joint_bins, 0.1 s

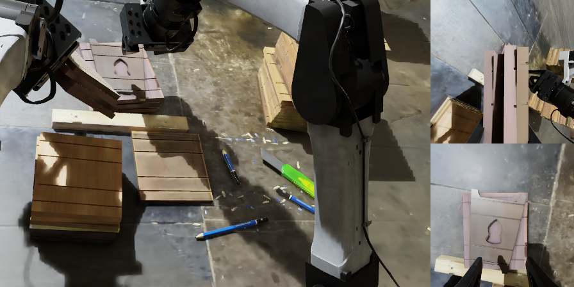R joints 23 123 105 -50 5 16, 469 -43 106, 37 7 -92, 12 -99 -3, 51. L joints -13 72 56 -29 12 -58, 342 117 197, 63 -35 -70, 40 -62 67, 33. Camera -252 200 738, 59 -37 -72, -23 -93 28

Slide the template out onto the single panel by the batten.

128 129 129 127 128 128 139 128 128 128 128 128 128 4
